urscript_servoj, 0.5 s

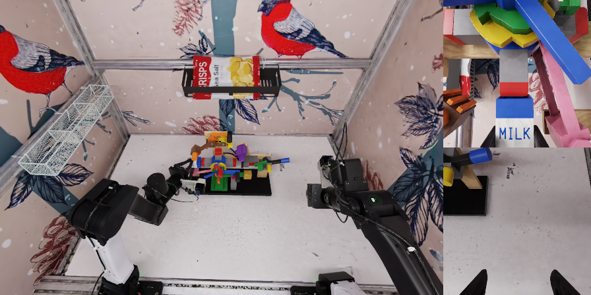R joints 8 54 59 -58 5 6, 249 -287 214, 60 0 -80, 0 -100 0, 59. L joints -15 103 29 74 14 90, 416 145 151, 87 -50 0, 0 0 -100, 31. Camera -120 -6 802, 70 4 -72, 3 -100 -2
servoj([0.1342, 0.9398, 1.0361, -1.0174, 0.0915, 0.0985]) # right
rq_move(90) # right
servoj([-0.2665, 1.8062, 0.5137, 1.2993, 0.2463, 1.5736]) # left
rq_move(168) # left

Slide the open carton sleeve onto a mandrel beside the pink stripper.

rq_move(89) # right
servoj([-0.2856, 1.8131, 0.5229, 1.2988, 0.2215, 1.5716]) # left
rq_move(179) # left
